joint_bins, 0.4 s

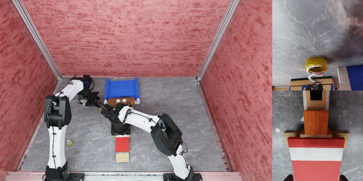R joints 55 118 97 -68 0 51, 227 18 71, 0 0 -100, 6 -100 0, 55. L joints -6 134 111 -69 26 -86, 436 186 44, -7 -43 -90, 99 -17 0, 9. Camera -126 -62 893, 64 0 -77, 0 -100 0

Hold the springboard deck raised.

128 128 128 128 128 128 254 128 127 135 119 128 128 15
